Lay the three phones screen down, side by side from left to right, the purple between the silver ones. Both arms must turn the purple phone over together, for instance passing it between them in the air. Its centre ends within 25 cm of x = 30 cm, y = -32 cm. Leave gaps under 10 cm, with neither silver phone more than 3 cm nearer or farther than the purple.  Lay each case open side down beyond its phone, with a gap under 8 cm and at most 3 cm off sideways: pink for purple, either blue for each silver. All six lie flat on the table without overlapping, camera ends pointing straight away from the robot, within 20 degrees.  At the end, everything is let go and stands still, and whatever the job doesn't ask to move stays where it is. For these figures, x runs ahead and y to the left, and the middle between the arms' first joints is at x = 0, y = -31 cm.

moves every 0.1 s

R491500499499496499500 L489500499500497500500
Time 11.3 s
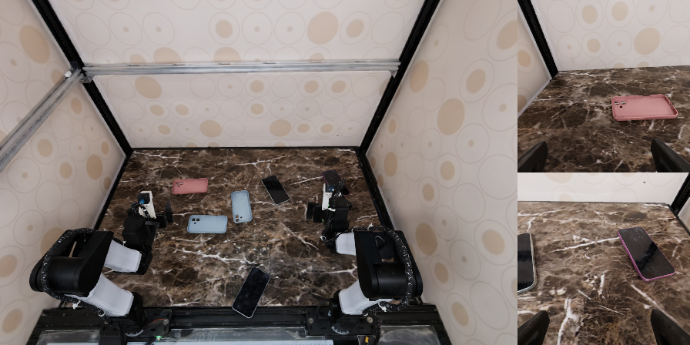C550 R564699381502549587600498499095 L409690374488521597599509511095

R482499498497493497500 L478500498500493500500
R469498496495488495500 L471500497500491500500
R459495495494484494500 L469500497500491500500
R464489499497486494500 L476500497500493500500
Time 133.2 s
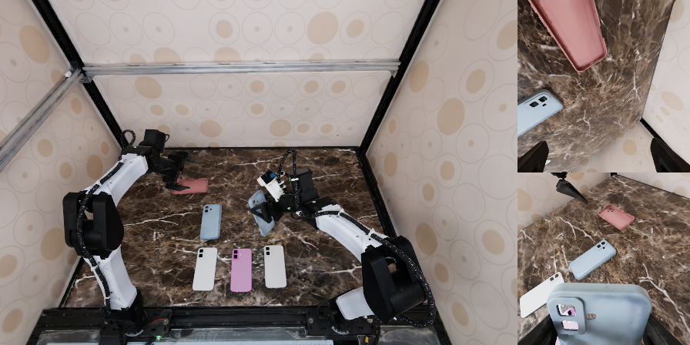C550 R503676362424556533554526580074 L439679399544582537517452586094

R513520513482516483490 L461536506474480519500
R513519512482516483490 L461536504474480519500
R513518511482516483490 L460536503473480519500
R513517511483516483490 L460539501473480519500
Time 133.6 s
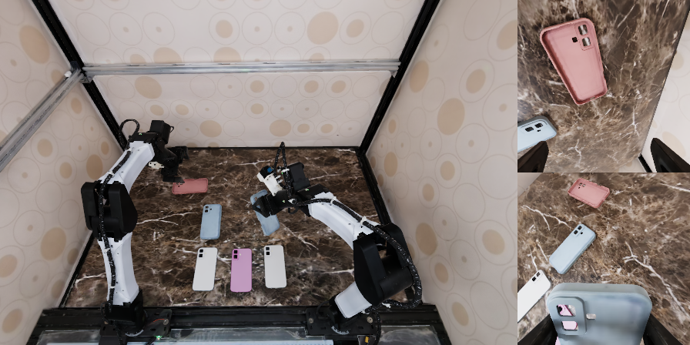C550 R506681367440573533570528565074 L430684409524592532508465593094

R514517510483516484490 L459542499472479519500
R515517509482516484490 L463546490473482516500
R515517508482517483490 L468549483475484514500
R514517508482516483490 L476543474478489510500
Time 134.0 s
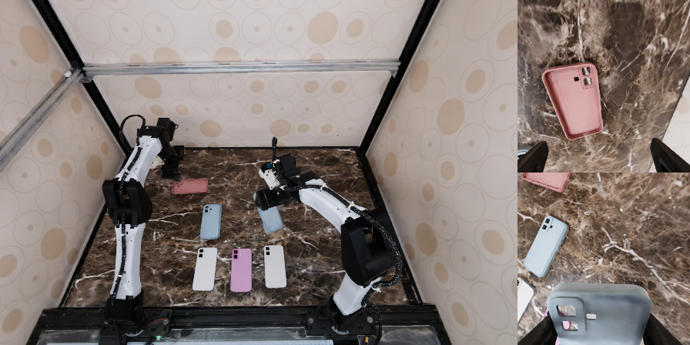C550 R509686372457586529584526548074 L422693416507597522498478597094

R514517506482516483490 L484532476482492507500
R516517505482516483490 L489522478486495504500
R517517504481516483490 L492517481488496503500
R517516503481516483490 L493517480489497502500
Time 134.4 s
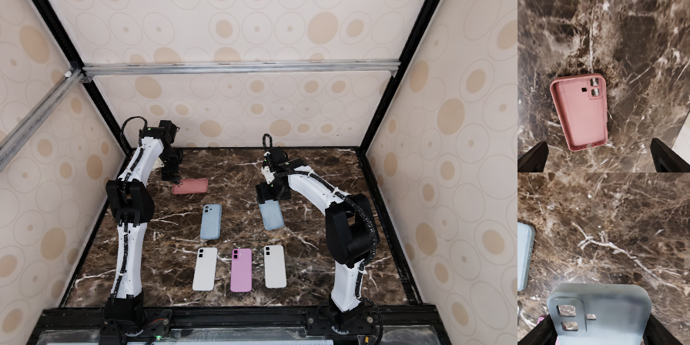C550 R511691377475594521594518529074 L421695415503598519495481598094

R516516502480516483490 L493517481489497502500
R517519499480516482490 L493517481489497502500
R517519497481515483490 L493516481489497502500
R517516492483511486490 L494516481489497502500
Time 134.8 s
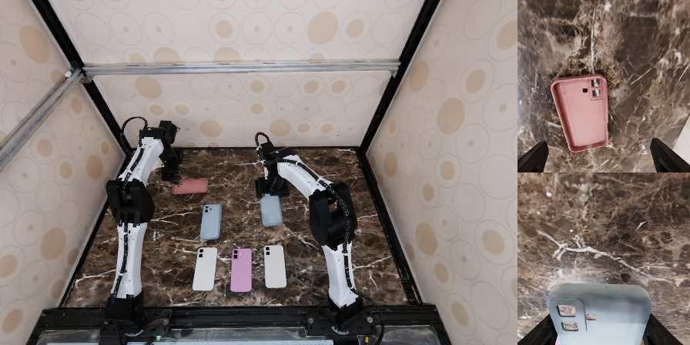C550 R513696382490599510599509512074 L421696415503598519495482598094

R515514489486508489490 L494516481489498502500
R512511489489505492490 L494516481489498502500
R510510490491504493490 L494516481489498502500
R508509492492502494490 L494516481489498502500
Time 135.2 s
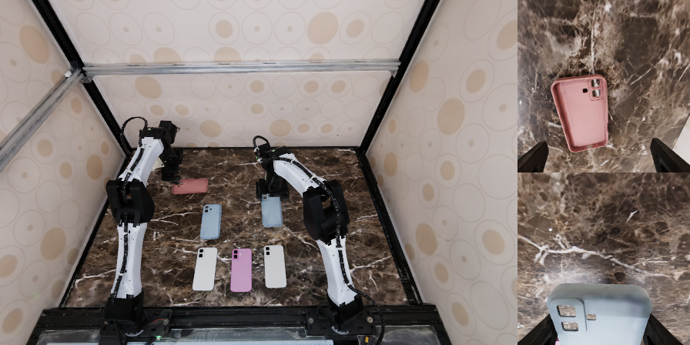C550 R515700382497600503600503505074 L420696415503598519495482598094

R508509493493502494490 L494516481489498502500
R507507493494501495490 L494516483490498501500
R507507493494501496490 L495514485491498501500
R506507493495500497490 L496510489494498500500
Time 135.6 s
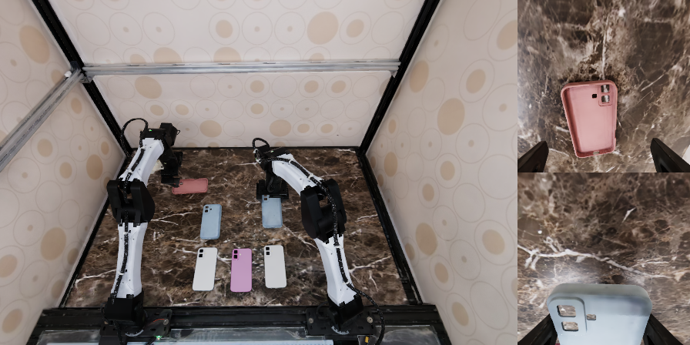C550 R515703382499600501600501502074 L419698412502599513494487599094

R506505493495499497490 L498506492496499500500
R505504492496499497490 L499505493496499500500
R505503492496499497490 L499503495
R505503493496499498490 L499503495
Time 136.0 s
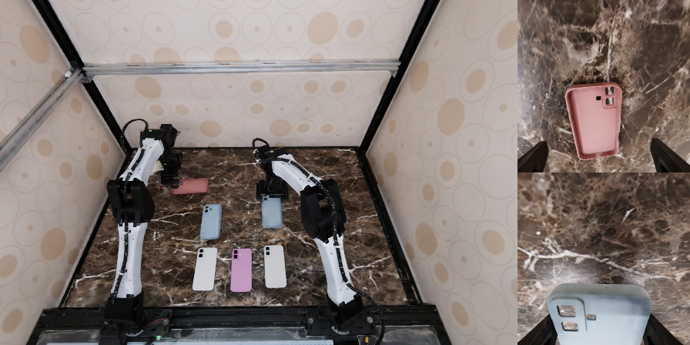C550 R515703382499600501600501502074 L419699411502599512493489599094

R505503492495499498490 L499502496
R505503492495498498490 L499502496
R504503491495498498490 L499502497
R504503491495498498490 L499502497
R504503491495498497490 L499502497
R505503492495498497490 L499502497
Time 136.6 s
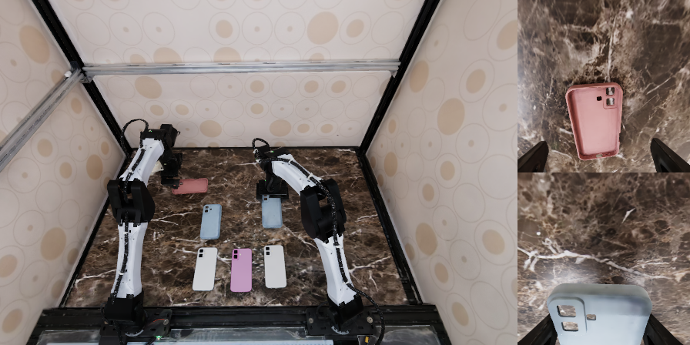C550 R515703382499600501600501502074 L419699411502599511493489599094

R505503492495498498490 L499502497
R506503492495499498490 L499502497
R505503492496498498490 L499502497
R504503491496498498490 L499502497
R504503491495498498490 L499502497
R505503491495498497490 L499502497
R505502490495498497490 L499502497
R505502490495498497490 L499502497
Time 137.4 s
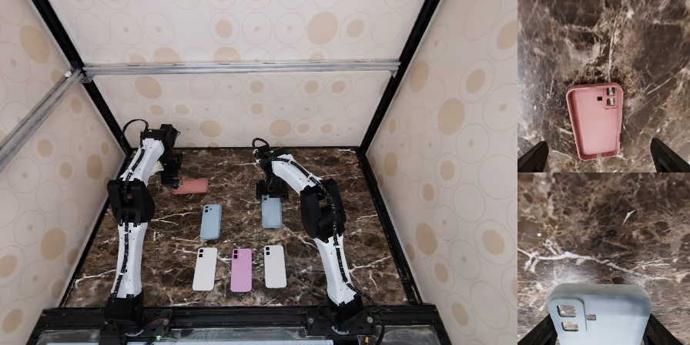C550 R515703383499600501600501502074 L419699411502599511493489599094

R506503491495499497490 L499501497
R506503491495499497490 L500501498
R506503491495499497490 L499500498
R506502491495498497490 L500500498
R506502491495498497490 L500501498
R505502492495498498490 L499501498
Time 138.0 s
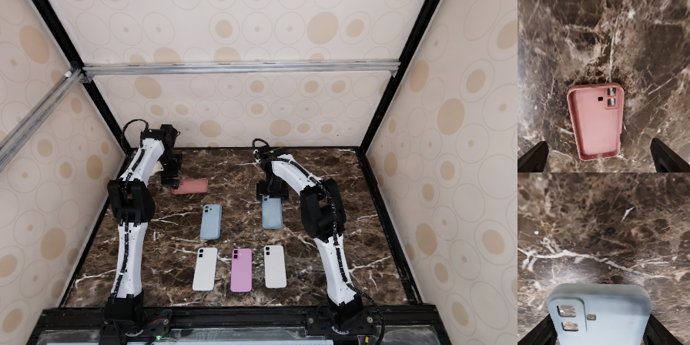C550 R515703382500600500600500502074 L419700411502599511493489599094

R504502493496498498490 L499501498
R504502493496498498490 L500501498
R503502493496498498490 L500501498
R503502493496498498490 L499501498
R504507493496498498490 L501508497497500496500
R505512492496498498490 L502515496495499492500
R505520491495498498490 L505526495493499488500
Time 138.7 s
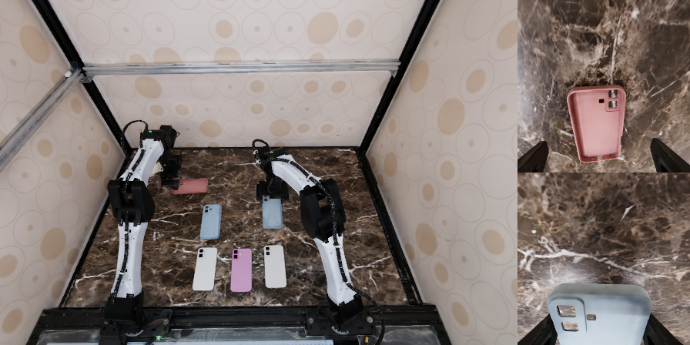C550 R515704381500600500600500502074 L419702411504600509492492599094

R505526490495498498490 L507531495492499486500
R504523492496498498490 L509525495493500487500
R503521493496497498490 L510521497495501489500
R502518494497497498490 L511515498497501491500
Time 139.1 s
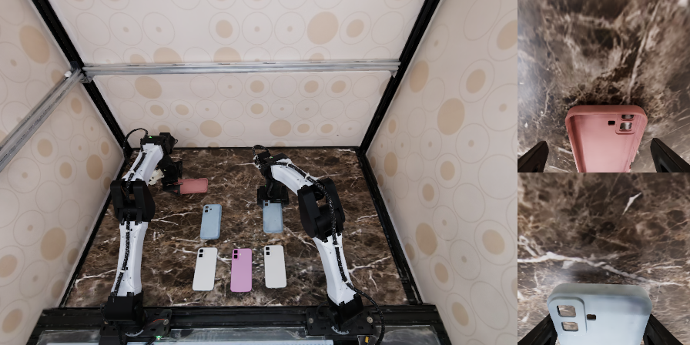C550 R516710380501600498600499502074 L419711410513599502489500599094

R503517494497497498490 L509511498498501493500
R504517493496497498490 L508511499499501495500
R504516494496498498490 L506514498499501496500
R504513494497498498490 L505513496498501497500
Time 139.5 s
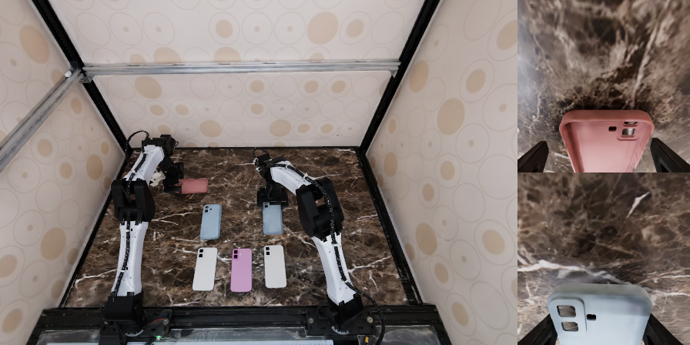C550 R516714381501600498600499502074 L420714410515599501489500599095

R504512493497497498490 L505511497499501497500
R504512493497498498490 L505508499500501497500
R504512493497498499490 L505509498500501497500
R504514493496498499490 L504509498500502497500
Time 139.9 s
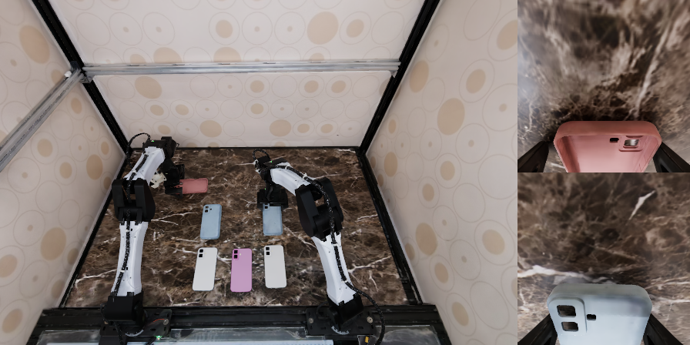C550 R516716380501600498600499502074 L420716410516599502489500599095

R505512493496498498490 L504508497499502497500
R503509493496497498490 L504508497499501497500
R503507492496497498490 L504508496498501498500
R504507493496497498490 L504508496498501498500
R504507493496498498490 L504508496498501498500
R504507493496498498490 L505508496499502498500
R504507493496497498490 L505508496498502498500
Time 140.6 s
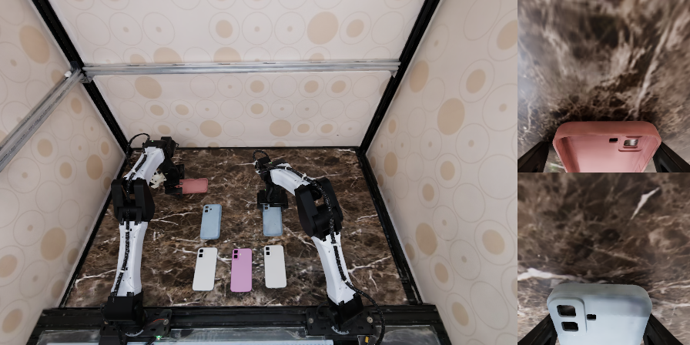C550 R516717380501600498600499502074 L420716410516599502489499599095

R504507493496497498490 L505508496498502498500
R504507493496497498490 L505508496498501498500
R504507493496497498490 L505508496498501498500
R504507493496497498490 L505508496498501498500
R504507493496498498490 L505508496498502498500
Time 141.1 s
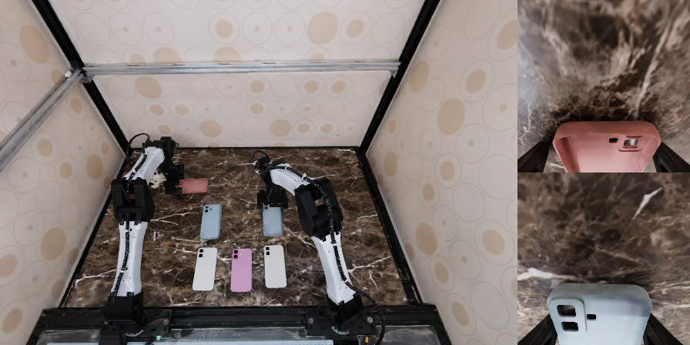C550 R516717380501600498600499503074 L420716410516599502489499599095

R504506493497498498490 L505508496498502497500
R504506493497499498490 L504508496498501498500
R502502497498499499514 L502506498499501499489
R500497500500500500506 L500505500500500500489
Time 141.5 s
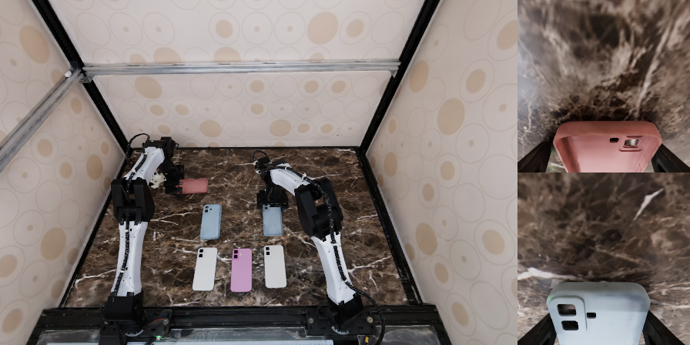C550 R516717380501600498600499504080 L420716410517599502489500599088

R500497500500500500518 L500505500500500500473
R500498500500501500511 L501505500500500500478
R500498500500501500508 L501505500500500500488
R500498500 L501505499500500500489
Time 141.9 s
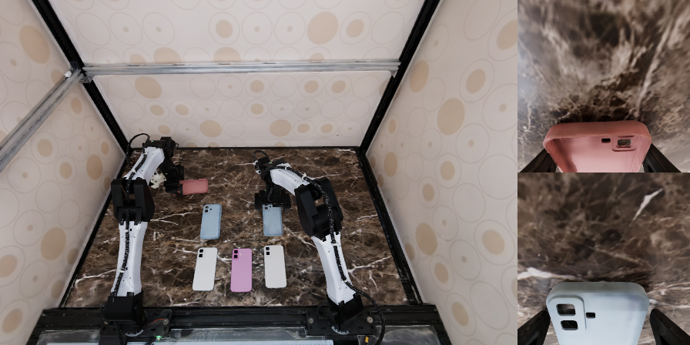C550 R516717380501600498600499504093 L420716410517599502489499599074

R500498500 L501505499499500500489
R500498500 L501505498
R500490500 L500499498
R500483500 L500493499
R500470500 L499483498
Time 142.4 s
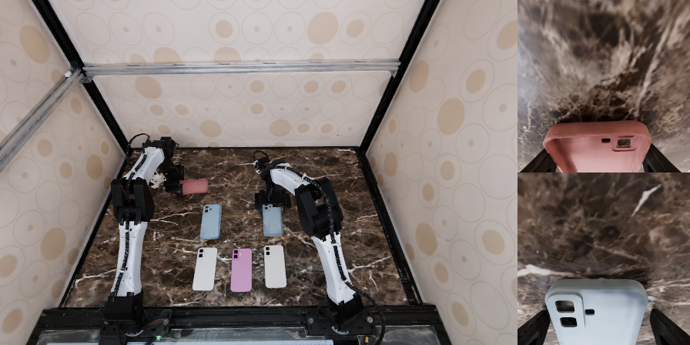C550 R516716380502600497600498504094 L420715410517599503489499599074

R499459502 L498474497
R499452501502501502500 L499467494500501499490
R499449499502501504500 L500466491500502499490
R498451494504503511500 L507469485504507496490
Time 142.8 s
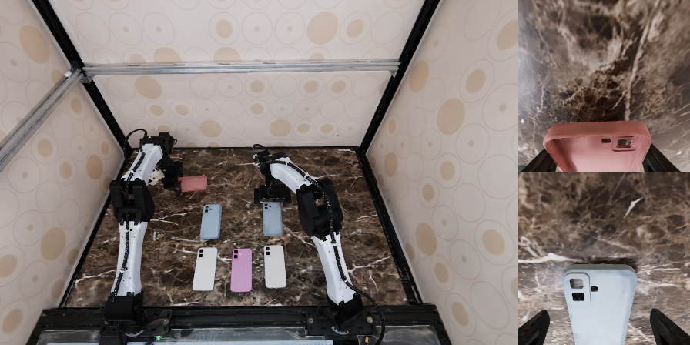C550 R516708381502600496600499504094 L420711410517599502489500599074

R493450492507504518500 L515463485511512493490
R491450491509505525500 L522457486517516490490
R488454493511505529500 L528450499526518487490
R484459497511504531500 L531453504528519486490
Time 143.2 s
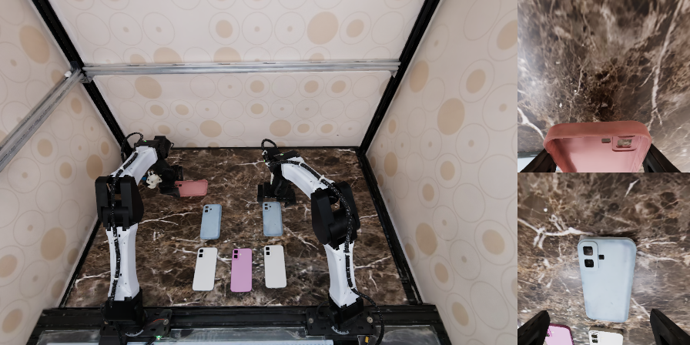C550 R516699375484599500599516500094 L423704401524597506501493600074

R481461498512503533500 L533459502528520486490
R478460500512502534500 L535462501527521486490
R478458500513501534500 L536461500527522485490
R478455501513500535500 L536458500528522485490
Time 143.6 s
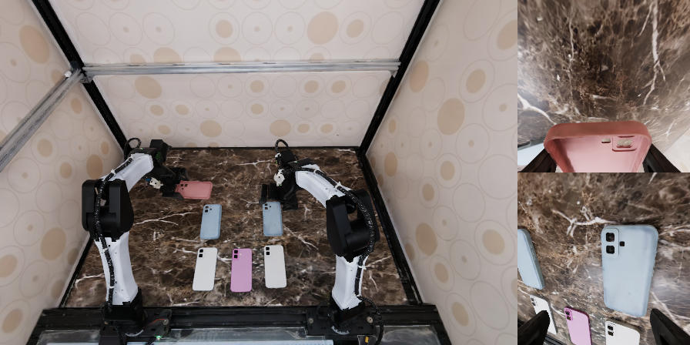C550 R514694372460591505591541498094 L431699396537591517515476596074

R478454500513499535500 L536457499528522485490
R478453499513498535500 L537456497528522485490
R478452498513497535500 L537456497528522485490
R479450497513496534500 L537456496528522485490
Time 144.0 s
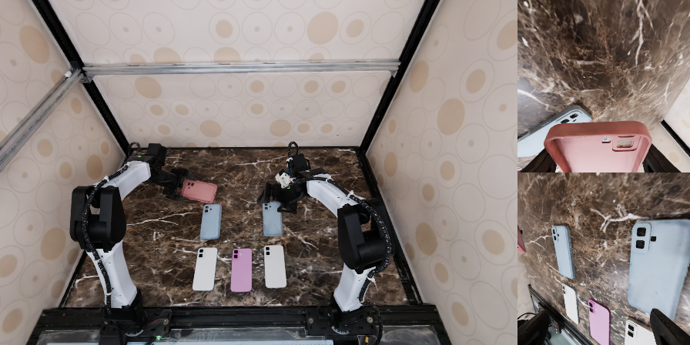C550 R511689369437577510577563500094 L439694392551582525527457586074

R480449497513495534500 L537456495528522485490
R481448496514494534500 L537455493528523484490
R482447495514492533500 L537454492528523484490
R483446494514491533500 L536454491529523484490
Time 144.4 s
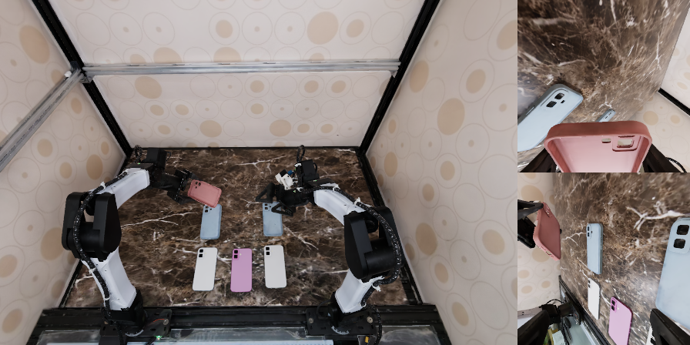C550 R508683367421560512561579504094 L446689388564572528535441573074

R483445493514490532500 L536453490529523484490
R485446491515489531500 L537453489529523484490
R486445489515488530500 L536452488529523483490
R488444489516487529500 L536452486529523483490
